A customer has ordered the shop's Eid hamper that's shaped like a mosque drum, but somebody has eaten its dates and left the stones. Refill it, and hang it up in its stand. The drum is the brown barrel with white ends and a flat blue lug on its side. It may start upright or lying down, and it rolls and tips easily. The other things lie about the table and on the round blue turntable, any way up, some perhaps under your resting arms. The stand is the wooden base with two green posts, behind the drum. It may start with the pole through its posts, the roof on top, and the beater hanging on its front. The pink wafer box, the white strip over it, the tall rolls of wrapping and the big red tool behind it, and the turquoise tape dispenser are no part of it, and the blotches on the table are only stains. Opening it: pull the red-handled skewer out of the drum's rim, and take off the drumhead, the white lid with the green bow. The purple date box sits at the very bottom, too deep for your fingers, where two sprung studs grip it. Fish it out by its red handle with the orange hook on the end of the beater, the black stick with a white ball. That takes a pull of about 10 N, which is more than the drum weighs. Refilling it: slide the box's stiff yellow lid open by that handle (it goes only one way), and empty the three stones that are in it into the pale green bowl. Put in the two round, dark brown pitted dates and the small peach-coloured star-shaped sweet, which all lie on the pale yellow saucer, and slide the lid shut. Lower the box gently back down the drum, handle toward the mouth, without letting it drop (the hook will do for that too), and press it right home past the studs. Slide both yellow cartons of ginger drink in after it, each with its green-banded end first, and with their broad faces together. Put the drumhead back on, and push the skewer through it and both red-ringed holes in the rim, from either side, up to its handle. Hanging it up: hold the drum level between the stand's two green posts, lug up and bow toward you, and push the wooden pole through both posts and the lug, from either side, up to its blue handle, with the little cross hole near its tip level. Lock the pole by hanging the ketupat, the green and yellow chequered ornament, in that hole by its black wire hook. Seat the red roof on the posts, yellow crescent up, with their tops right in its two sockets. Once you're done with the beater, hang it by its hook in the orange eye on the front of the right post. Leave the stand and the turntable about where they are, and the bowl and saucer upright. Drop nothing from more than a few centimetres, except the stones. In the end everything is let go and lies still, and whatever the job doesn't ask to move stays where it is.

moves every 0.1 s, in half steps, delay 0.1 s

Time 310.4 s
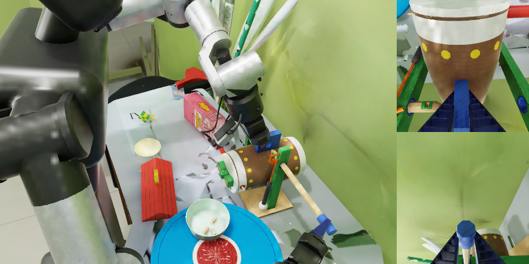C541 R581657350571500570500600500022e471635305 L551661414531595511468500595018e492569455

R497502508
R497502508
R497502508
R497502506
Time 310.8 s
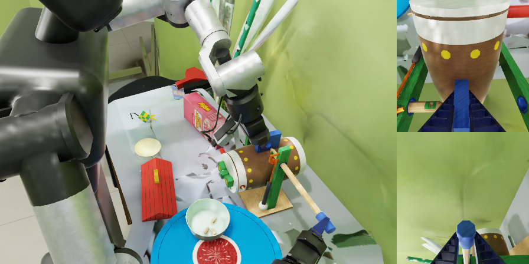C541 R580657352571500570500600500022e471635305 L551660414531595511468500595018e492569455

R497502506
R497502506
R497502508
R497502508
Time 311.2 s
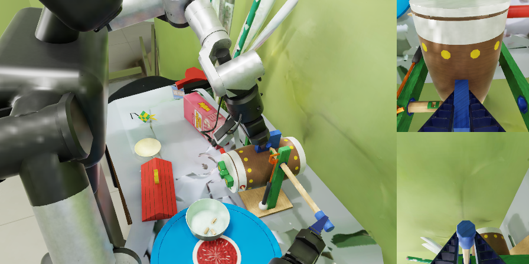C541 R580657353571500570500600500022e470636305 L551660414531595511468500595018e492569455

R497502508
R499502506
R499502506
R497502506
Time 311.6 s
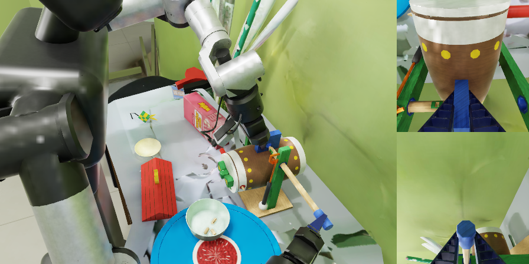C541 R579657354571500570500600500022e469636305 L551660414531595511468500595018e492569455

R497500508
R497502508
R497502508
R497502506
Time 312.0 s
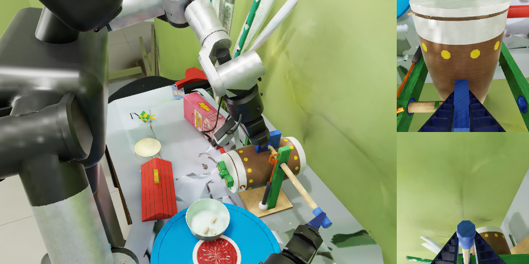C541 R579657355571500570500600500022e469636306 L551660414531595511468500595018e492569455

R497502506
R497502506
R497502508
R497502508
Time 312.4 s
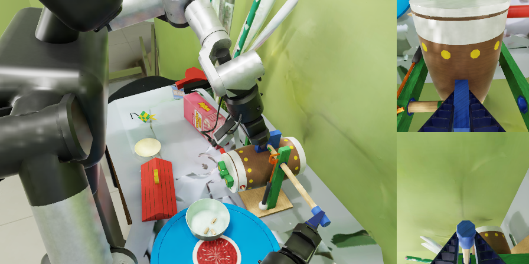C541 R579657356571500570500600500022e468637306 L551660414531595511468500595018e492569455

R497502508
R497502504
R497502506
R499502506
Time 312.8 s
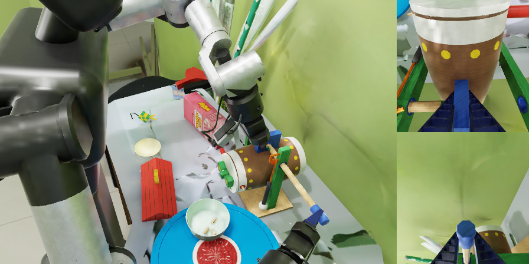C541 R578657357571500570500600500022e468637306 L551660414531595511468500595018e492569455

R497502508
R497500508498500500490
R497502508
R497502506
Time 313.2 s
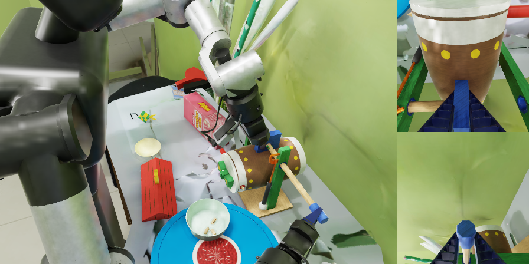C541 R578657358571500570500600500022e467637306 L551660414531595511468500595018e492569455

R497502506
R497504508
R496504510
R497502508
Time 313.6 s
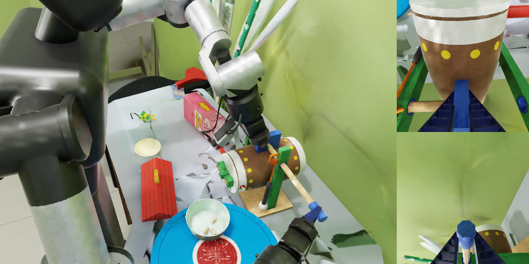C541 R578657359571500570500600499022e467638306 L551661414531595511468500595018e492569455

R497502508
R497504508
R494504509
R494502509
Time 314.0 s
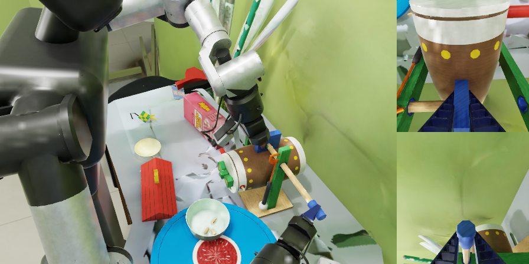C541 R577657360571500570500600499022e466638307 L551661414531595511468500595018e492569455

R496502510
R497502508
R497502508
R497502508
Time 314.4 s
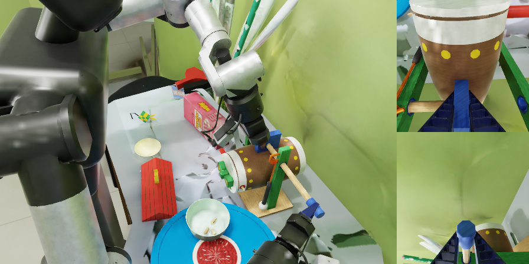C541 R577657362571500570500600499021e466638307 L551661414531595511468500595018e492569455

R497502508
R497504508
R497504508
R495502507
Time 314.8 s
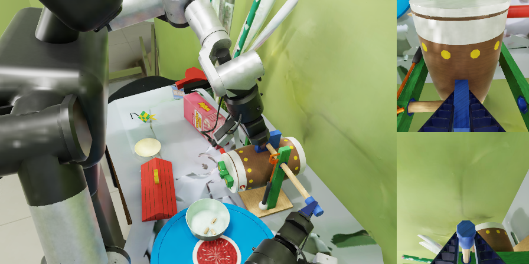C541 R577657363571500570500600499021e465639307 L551661414531595511468500595018e492569455

R495502507
R496502510
R496504510
R497502508
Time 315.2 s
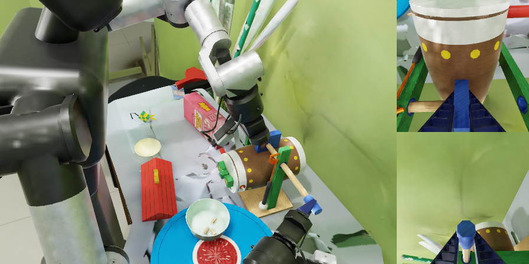C541 R576657364571500570500600499021e465639307 L551661414531595511468500595018e492569455

R497502508
R497502508
R497504508
R495502507
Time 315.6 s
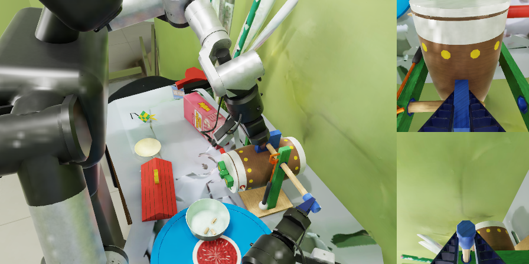C541 R576657365571500570500600499021e464639308 L551660414531595511468500595018e492569455

R495502507
R497502508
R496504510
R496502510
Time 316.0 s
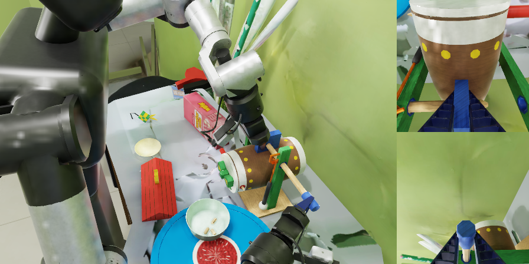C541 R575657366571500570500600499021e464639308 L551660414531595511468500595018e492569455

R497502508
R497502506
R497502508
R494502509
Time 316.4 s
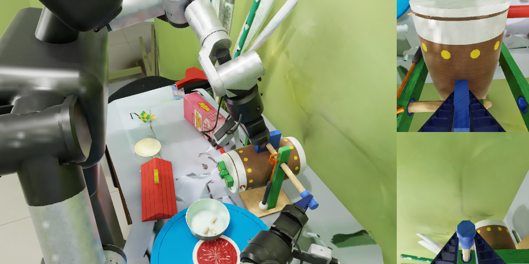C541 R575657367571500570500600499021e463640308 L551660414531595511468500595018e492569455

R494502509
R497504508
R497504508
R497502508
